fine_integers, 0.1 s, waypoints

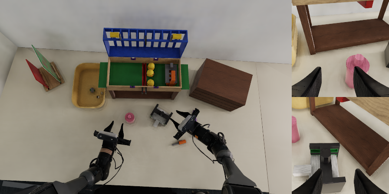R 367 -161 115, 55 67 -50, 80 -59 10, 40. L 312 102 112, 89 -19 -42, -21 -98 0, 39. Camera 195 -3 1002, 28 -2 -96, 5 -100 3
36653,-16120,11538,-21430,-11650,-13084,3955,31151,10216,11184,25407,-2691,16255,3851

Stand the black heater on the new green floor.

36252,-14208,10773,-20283,-11922,-11724,4028,29845,6158,10376,25288,-2933,16179,3970
